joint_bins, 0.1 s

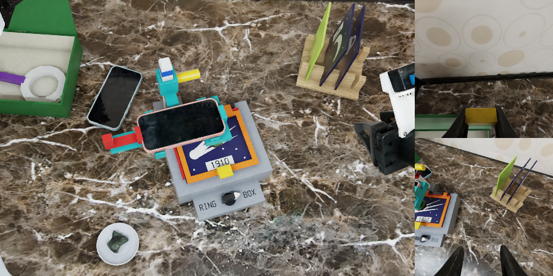R joints -5 58 57 -44 -20 -20, 294 -276 239, 69 28 -66, 38 -92 0, 44. L joints -1 123 116 -27 1 1, 612 282 244, 83 -6 -56, -7 -100 0, 30. Camera -3 7 850, 40 -3 -92, 0 -100 4

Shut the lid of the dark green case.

128 128 128 128 128 128 118 128 115 108 135 128 128 76
